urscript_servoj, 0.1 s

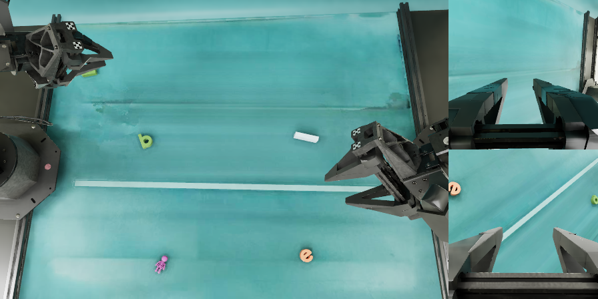R joints 8 -36 51 15 30 -64, -65 -167 202, -23 67 -70, 55 69 48, 46. L joints 45 -42 63 -28 19 -38, 175 238 187, 44 -67 -60, 4 -65 76, 23. Camera -137 11 692, 27 1 -96, 0 -100 -1
servoj([0.1391, -0.6238, 0.8971, 0.2599, 0.5313, -1.1101]) # right
rq_move(46) # right
servoj([0.7767, -0.7379, 1.0944, -0.4924, 0.3321, -0.6586]) # left
rq_move(149) # left

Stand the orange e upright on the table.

servoj([0.1357, -0.5206, 0.8200, 0.3150, 0.6326, -1.2372]) # right
rq_move(50) # right
servoj([0.8807, -0.6930, 1.0685, -0.5287, 0.4045, -0.7320]) # left
rq_move(154) # left
